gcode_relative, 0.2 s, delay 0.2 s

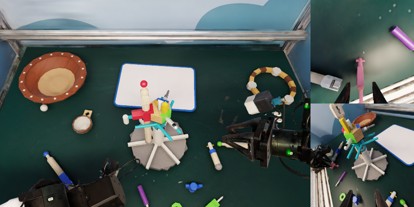R 234 -175 212, 38 82 -43, 79 -53 -30, 31. L 109 144 59, 25 -11 -96, -42 -91 0, 36. Camera 4 10 703, 54 -1 -84, -1 -100 1

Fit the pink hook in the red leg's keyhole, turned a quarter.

T1 G91 G1 X0.0 Y0.0 Z0.0 A0.0 B0.0 C0.0 S31.9
T2 G91 G1 X0.6 Y0.9 Z-4.9 A0.3 B0.4 C0.2 S36.3
